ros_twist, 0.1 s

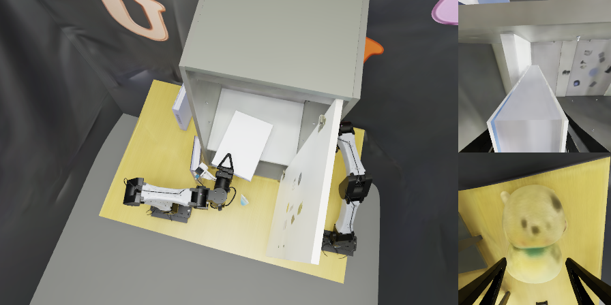R 451 -284 121, 18 -5 -98, -29 -96 -1, 94. L 197 153 351, 100 -3 0, 0 -3 100, 66. Camera -148 83 1519, 30 6 -95, 19 -98 0

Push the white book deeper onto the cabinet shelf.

right_twist: {linear: {x: 0.000, y: 0.000, z: 0.000}, angular: {x: 0.00, y: 0.00, z: 0.00}}
right_gripper: {position: 0.094}
left_twist: {linear: {x: 0.004, y: 0.007, z: 0.003}, angular: {x: 0.00, y: 0.00, z: 0.00}}
left_gripper: {position: 0.066}
